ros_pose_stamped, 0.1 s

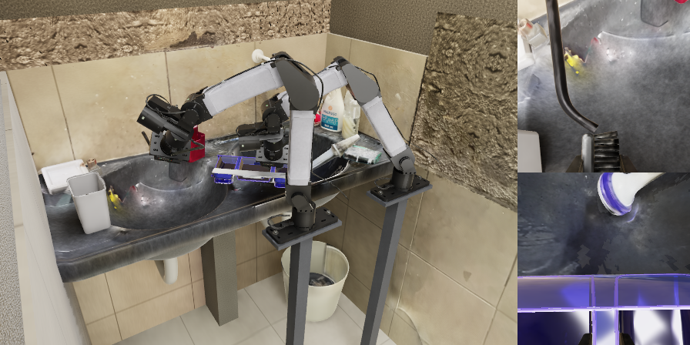R 253 122 59, 46 -31 -84, -61 -79 -4, 18. L 287 463 168, 74 7 -67, -23 -91 -34, 22. Camera -682 735 663, 75 -45 -49, -51 -86 0
right_pose: {position: {x: 0.2535, y: 0.1220, z: 0.0586}, orientation: {x: 0.906, y: -0.312, z: 0.277, w: 0.075}}
right_gripper: {position: 0.0181}
left_pose: {position: {x: 0.2870, y: 0.4628, z: 0.1678}, orientation: {x: -0.898, y: 0.174, z: -0.389, w: 0.112}}
left_gripper: {position: 0.0221}

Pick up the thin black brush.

right_pose: {position: {x: 0.2567, y: 0.1149, z: 0.0437}, orientation: {x: 0.903, y: -0.303, z: 0.288, w: 0.103}}
right_gripper: {position: 0.0000}
left_pose: {position: {x: 0.2869, y: 0.4630, z: 0.1678}, orientation: {x: -0.898, y: 0.174, z: -0.389, w: 0.112}}
left_gripper: {position: 0.0000}
